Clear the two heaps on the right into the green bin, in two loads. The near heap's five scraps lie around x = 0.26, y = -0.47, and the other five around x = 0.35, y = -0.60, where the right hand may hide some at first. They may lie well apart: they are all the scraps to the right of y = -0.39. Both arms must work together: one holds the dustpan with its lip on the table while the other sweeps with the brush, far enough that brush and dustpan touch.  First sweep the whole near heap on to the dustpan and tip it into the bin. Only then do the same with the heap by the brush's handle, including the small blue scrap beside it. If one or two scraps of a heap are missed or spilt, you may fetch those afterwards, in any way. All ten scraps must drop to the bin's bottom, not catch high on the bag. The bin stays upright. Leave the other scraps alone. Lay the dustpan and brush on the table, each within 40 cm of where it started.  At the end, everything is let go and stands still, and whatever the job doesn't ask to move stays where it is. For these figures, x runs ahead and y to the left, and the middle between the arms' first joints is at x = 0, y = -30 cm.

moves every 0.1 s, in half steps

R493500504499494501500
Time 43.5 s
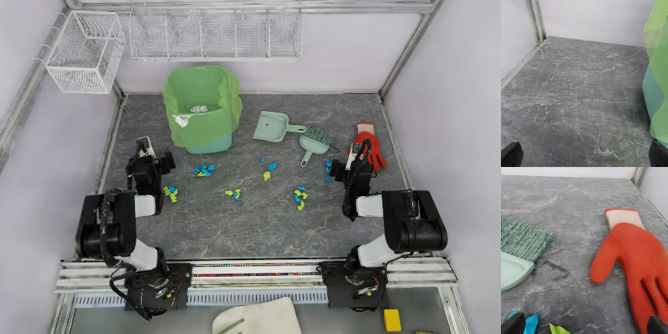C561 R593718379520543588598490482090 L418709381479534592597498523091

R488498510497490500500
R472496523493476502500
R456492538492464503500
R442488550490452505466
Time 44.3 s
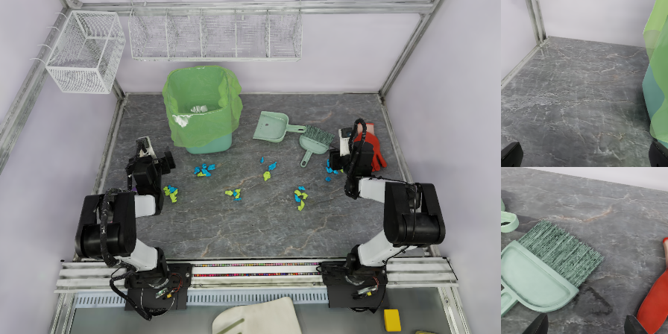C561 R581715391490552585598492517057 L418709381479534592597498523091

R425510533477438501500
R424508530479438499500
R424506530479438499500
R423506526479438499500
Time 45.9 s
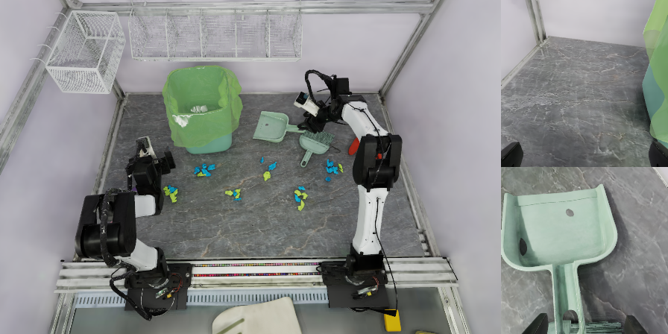C561 R551714419443576532542494590057 L418709381479534592597498523091

R463506478483474503500
R467508474485480505500
R468508470483480506500
R467506474485480505500
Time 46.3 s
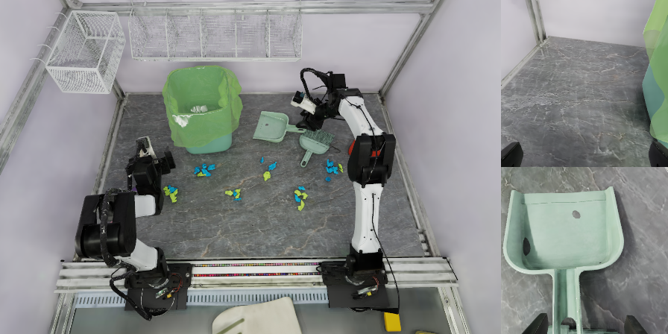C561 R549714420443578526535495593057 L418709381479534592597498523091

R464502483485480505500
R465506476485484505500
R468508470483486506500
R474510467483486506500
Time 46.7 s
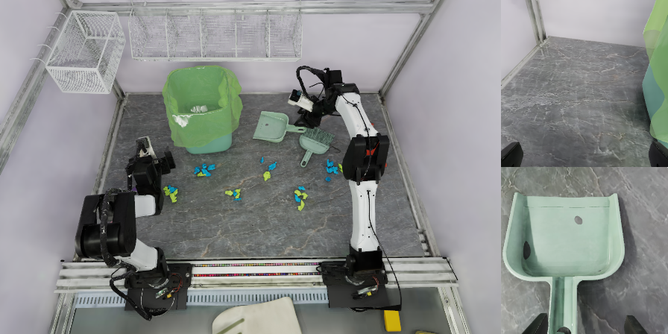C561 R547714421442579522530495595057 L418709381479534592597498523091

R477506472486488506500
R478506474487490507500
R479506469485492508500
R478504474487494507500
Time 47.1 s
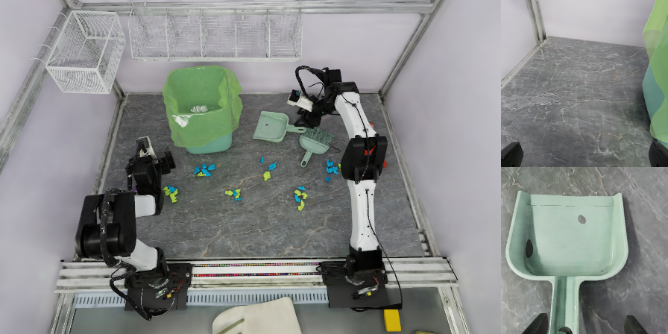C561 R547714421442579520528496596057 L418709381479534592597498523091

R479504475489494509500
R481506476490496507500
R487506482492496506500
R494504489493498504500
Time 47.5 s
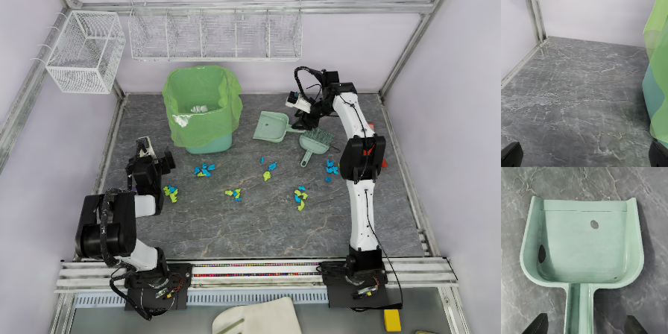C561 R544714418440578515526501597057 L418709381479534592597498523091

R498500496
hold
R502498504
R503498506
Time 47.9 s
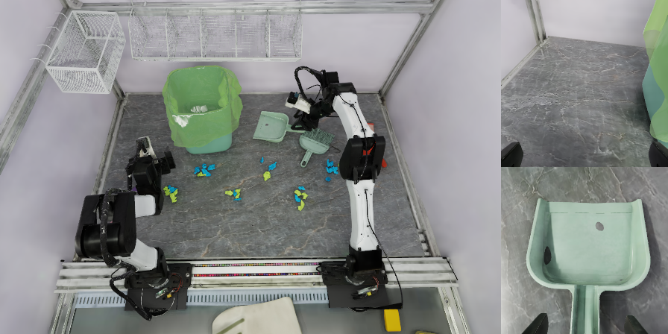C561 R544714417438578514525503597057 L418709381479534592597498523091

R503498506
R503498506
R503500503
hold
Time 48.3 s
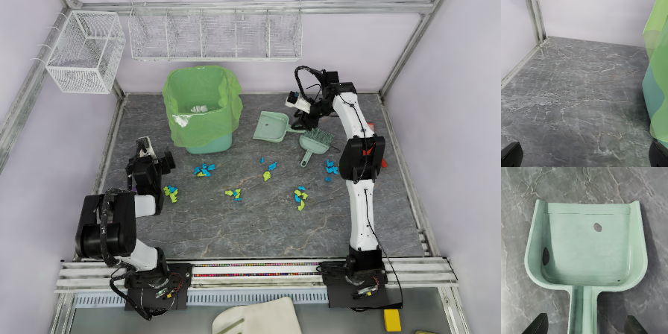C561 R544714418438577514525502597057 L418709381479534592597498523091

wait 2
R501512501
R499524499
R499538499
R497540497
R496522504506502500500
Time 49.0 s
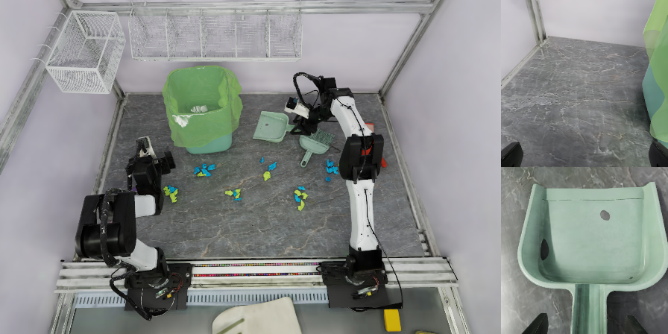C561 R544722416439578512525505597057 L418709381479534592597498523091

R495508509508502500500
R493500507508502500500
R493486507508502500500
R493486507508502500500
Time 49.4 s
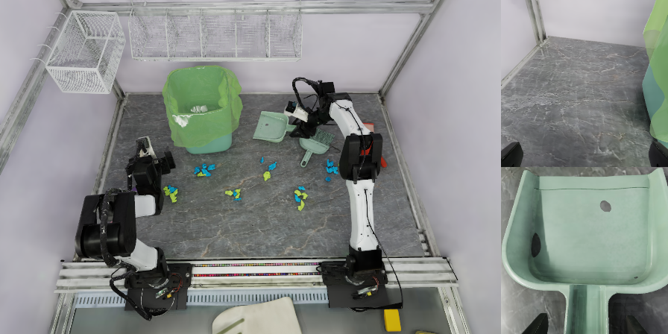C561 R544726417439578512525504597057 L418709381479534592597498523091

R493486504506502500500
R493492502
R493492502
R494490500
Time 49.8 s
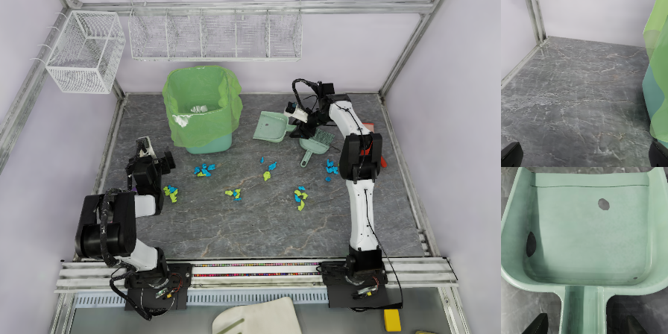C561 R544727417439578513525503597057 L418709381479534592597498523091

R494486500
R493486499
R493486499
R494486497
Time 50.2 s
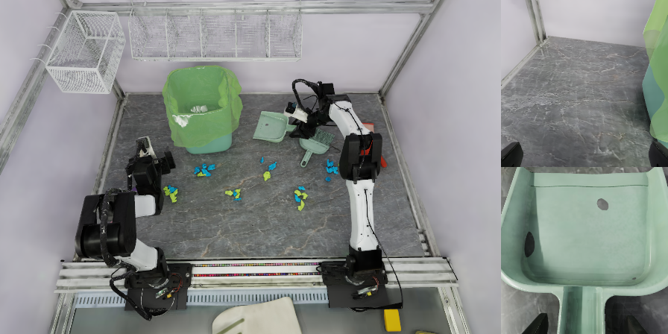C561 R544728417439578514525503597057 L418709381479534592597498523091

R493484499
R493482499
R496478502
R497478503506502500500
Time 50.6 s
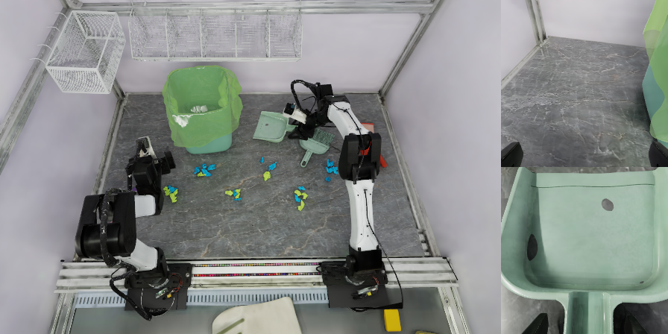C561 R543728416439578513526504597057 L418709381479534592597498523091

R502478504507502498500
R503484506
R503492506
R504504501
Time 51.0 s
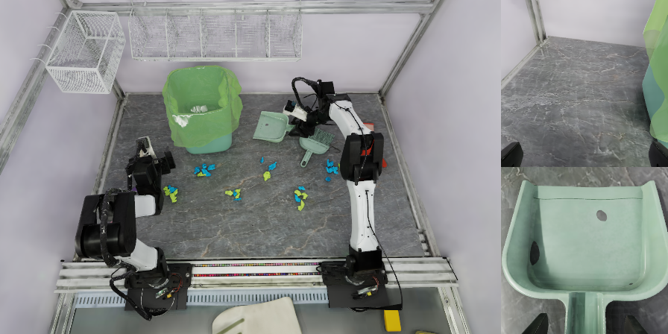C561 R543725417438577516526501596057 L418709381479534592597498523091

R504510498
R503510500
R501508499
R501506499
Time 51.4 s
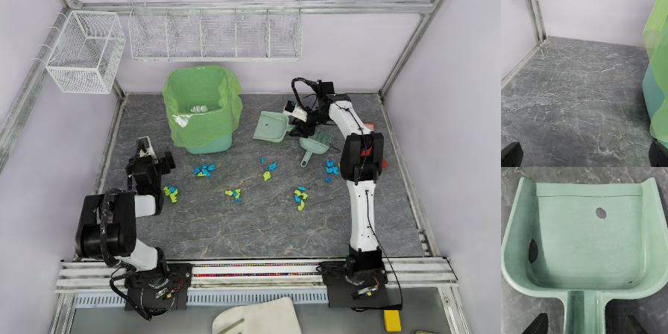C561 R543725417439578516527501596057 L418709381479534592597498523091

R501506499
R501506499
R500504500
R500504500
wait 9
R500502500499500501460
R500502500499500501460
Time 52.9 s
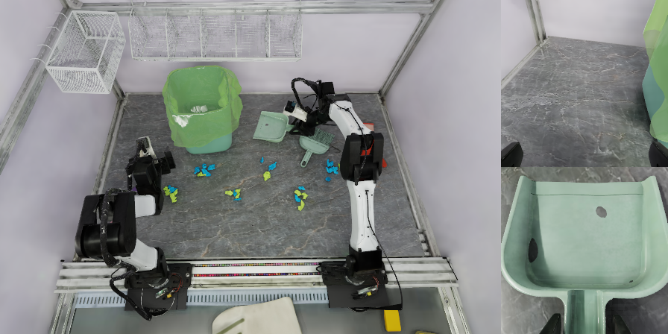C561 R543725417439578516527501596032 L418709381479534592597498523091

R500502500499500501463
R500504500499500501475
R500504500499500501475
R500504500499500501475
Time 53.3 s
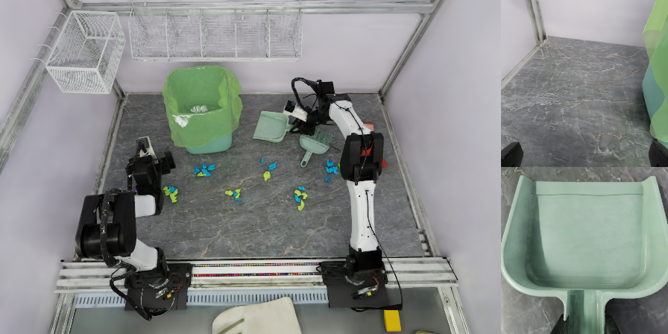C561 R543725417439578516527501596026 L418709381479534592597498523091

R500492500
R500480500
R499454499500502500490
R497434497500504500490
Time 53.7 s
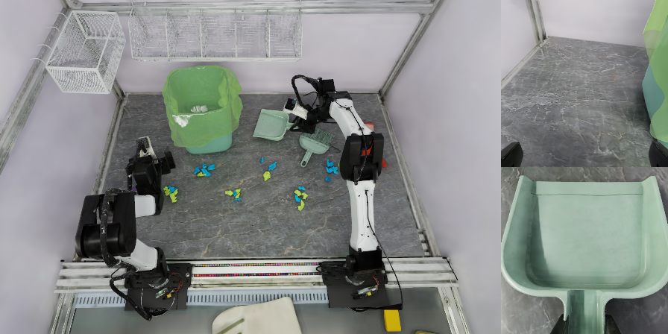C561 R543722418439578516527501596026 L418709381479534592597498523091

R493438490499514501490
R490442488499522501490
R484452482500532500490
R479446491507540498490
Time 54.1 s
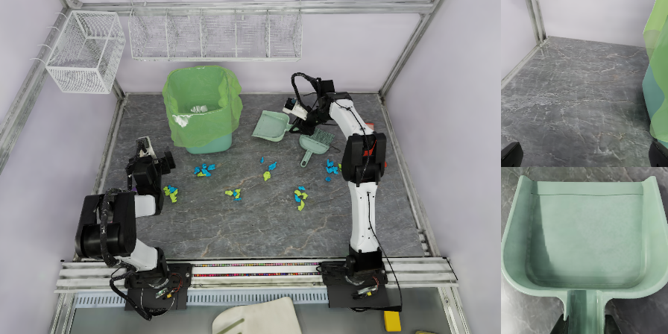C561 R542721413441579516536508593026 L418709381479534592597498523091

R476442499513548498490
R476442511517554500490
R478448515520558499490
R482450516520562499490
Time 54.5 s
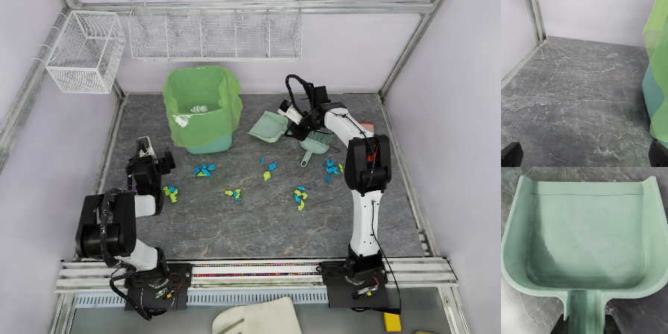C561 R537720409449582527556508582026 L418709381479534592597498523091

R482450516520564499490
R484446517521566501490
R484444517521566501490
R486444517521568501490
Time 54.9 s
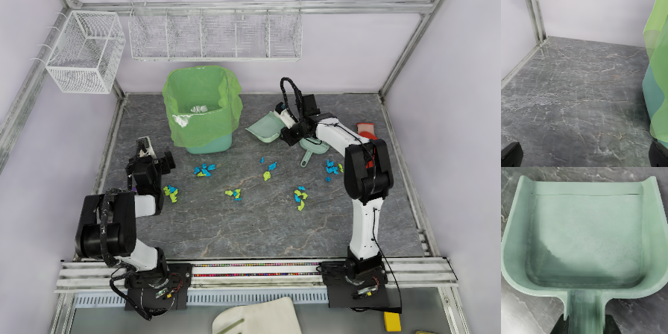C561 R533721406462583540576504564026 L418709381479534592597498523091

R489444517523568502490 L508504494
R490446513521568504490 L515508490
R496458513521562504490 L535518475
R499466516521556504490 L553522467500498500500
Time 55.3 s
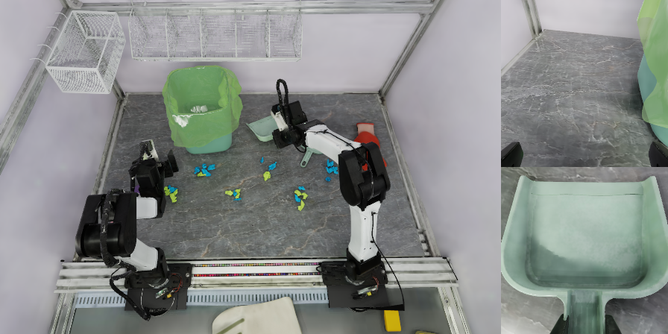C561 R529721404476584549591501542026 L422712378481536591598499520091

R505486518521542504490 L564520464
R509502520520532505490 L566512468503492500500
R512500519518522504490 L536500482507488498500
R512508517514516502490 L535498486506486497460
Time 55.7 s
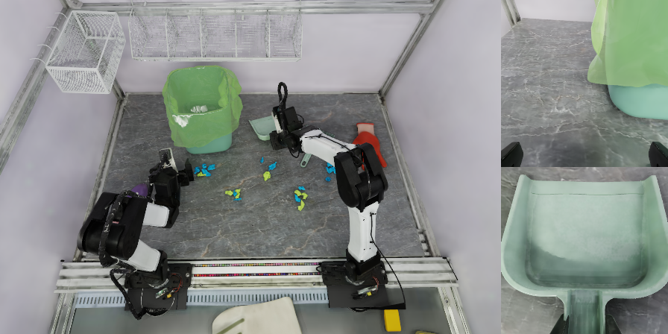C561 R529723405481581555595501531026 L435716373484538591599500517081

R509518514513512501490 L542502487504484498460
R506518511511510500490 L538504489503486500477
R506516508508508500490 L544506492501486499500
R506512505507506498490 L544502500501484499500
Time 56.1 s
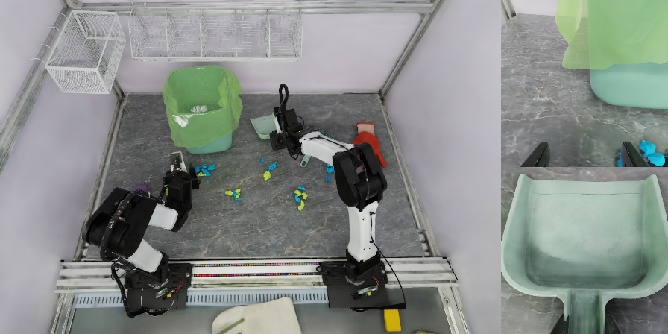C561 R529725406482580558596501529026 L444717371483538591598500518050

R506512503504506498490 L537496505503486497500
R506510503504506498527 L547496509501486499500
R507510501504506498527 L550500508499484501500
R507510501504506498523 L540502507499486501500
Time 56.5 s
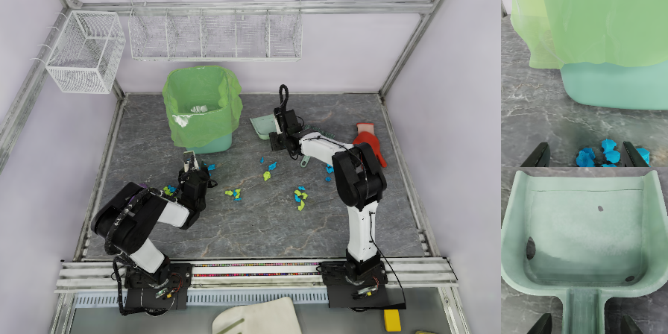C561 R530726406482580558596501528052 L455717372483537591598498519050

R504504504506504500500 L547504509496488502500
R502496507506502500500 L547506509494486503500
R499492507506502500500 L538504509494486503500
R499472504 L548504510494490503500
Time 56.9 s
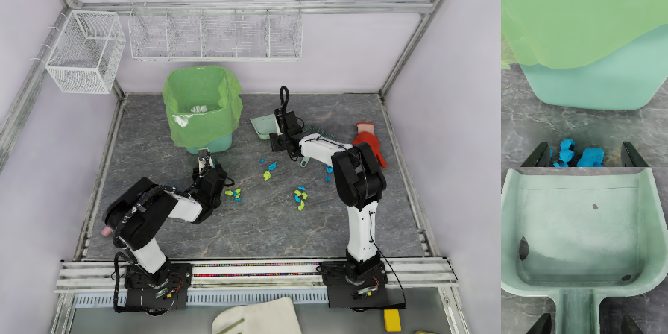C561 R530726406484579559596500527052 L465716374483538591598497519050

R499454501 L548506510493488504500
R499452501 L537508510495488506500
R507424498503502503500 L547504511495490506500
R516396498506506503500 L548504513495488506500
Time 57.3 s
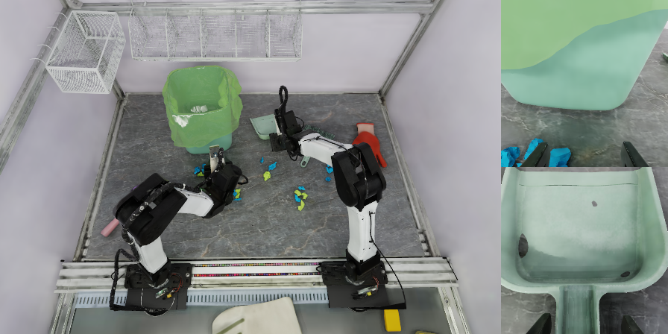C561 R531726405485580558596499526052 L475716377482539590598497521050

R516396498507504504500 L539504512495488506500
R539402490511514505500 L541504512495490506500
R562420481513522504500 L534506510495490509500
R580444471511526503500 L537506513495490509500
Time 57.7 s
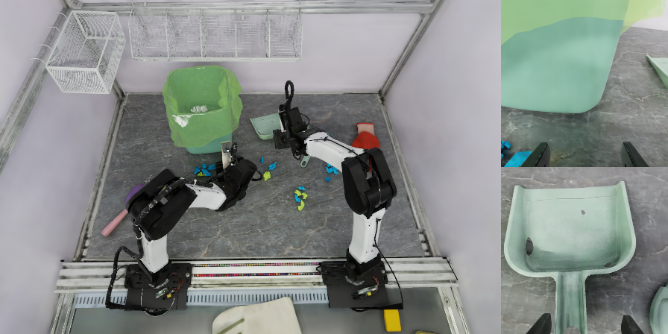C561 R534717402488579561598499521052 L484715380481541589598497522050

R588458471511528503500 L541502512495492509500
R594462476516532504500 L539502512495492509500
R596460477517534505500 L537502513495490509500
R570456487517526505500 L523506508495490509500
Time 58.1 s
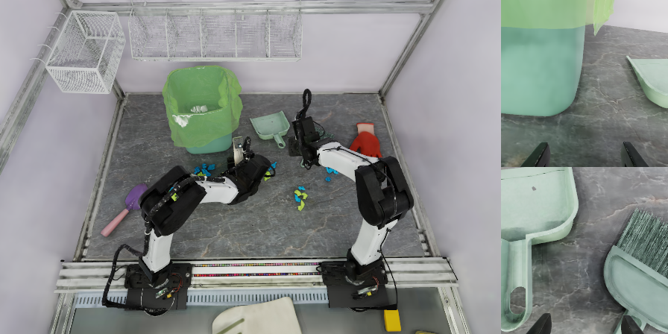C561 R548718395498578563600497507052 L493714383481542589597496522050

R570452489518526504500 L523506505495492509500
R575456485518528504500 L523504505496492510500
R588462476517532502500 L533502512496492510500
R576462484517528502500 L524502509497492509500
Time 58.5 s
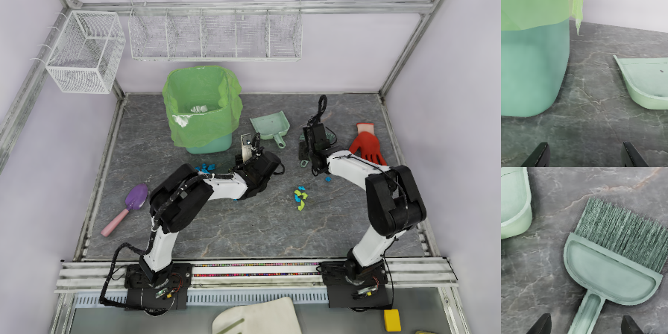C561 R559717391506575566600497494052 L500714386481543588597496523050

R575462485518528501500 L521502506497492509500
R577464482518528501500 L519504507496492510500
R588468473518532501500 L529502510496492510500
R574466482516526501500 L521502506496492510500
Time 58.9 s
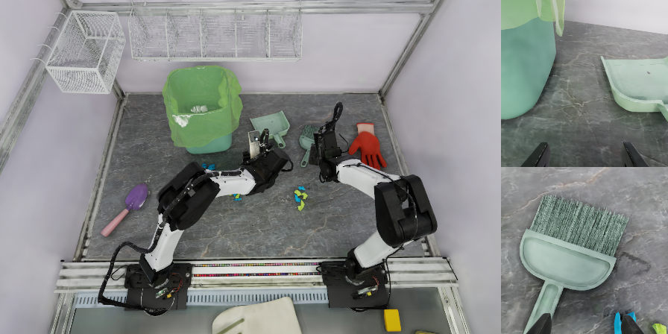C561 R570717386516572568598497481052 L506714388481544588597496523050

R574464482517526500500 L520502505497492511500
R577466479517528500500 L517504505497492511500
R591472471516532498500 L524504509497492511500
R576472478516526498500 L517504505497494511500
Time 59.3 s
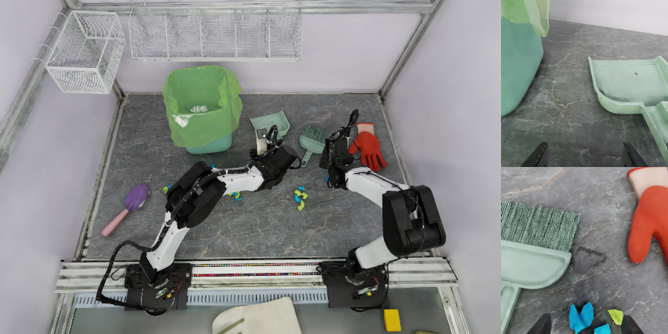C561 R581716382525569568595497468052 L512713390480545587597496524050

R573472481516526498500 L523502508497494511500
R577472477516526498500 L530502512496492510500
R562472481513522498500 L540500516496492510500
R546472489513516498500 L540502513496492510500
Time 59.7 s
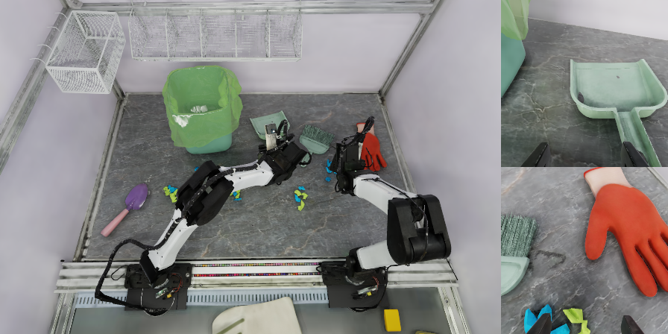C561 R591716378534566567590497457052 L520712394481545587597495524050

R521472501510508498500 L533506509496494513500
R513476501508506500500 L526508505495492514500
R511478500507504498500 L510510501496492516500
R511478500507504498500 L506508500496492516500
